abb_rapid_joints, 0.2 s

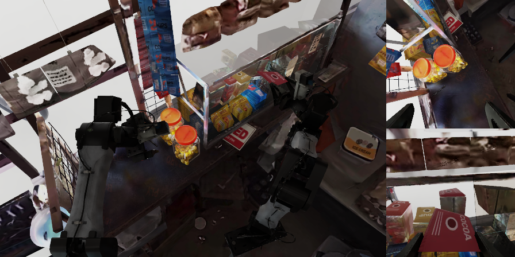R joints -48 91 56 44 -55 10, 387 -459 318, 99 13 8, 13 -99 -5, 63. L joints -20 94 105 -71 30 75, 330 25 298, 24 -61 -75, -93 8 -37, 89. Camera -112 41 970, 53 -18 -83, -34 -94 -1
T_ROB_R: MoveAbsJ [-48.4,91.4,56.3,43.5,-55.4,10.0], vmax, fine, tool0;
T_ROB_R: g_MoveTo 63.4;
T_ROB_L: MoveAbsJ [-19.7,94.5,105.1,-70.7,29.8,74.7], vmax, fine, tool0;
T_ROB_L: g_MoveTo 89.0;

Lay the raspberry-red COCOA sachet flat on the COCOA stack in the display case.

T_ROB_R: MoveAbsJ [-42.8,90.9,61.3,36.7,-47.6,4.7], vmax, fine, tool0;
T_ROB_R: g_MoveTo 52.0;
T_ROB_L: g_MoveTo 89.8;
